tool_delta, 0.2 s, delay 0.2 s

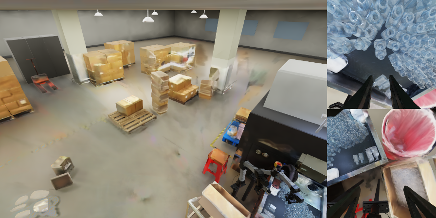R 1125 1768 973, 19 88 -43, -91 -1 -42, 92. L 1505 1950 960, 6 100 -6, -1 -6 -100, 37. Camera 2077, 0 54 84, 100 0 0

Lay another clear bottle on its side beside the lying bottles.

R500500500 L523502511500496492499
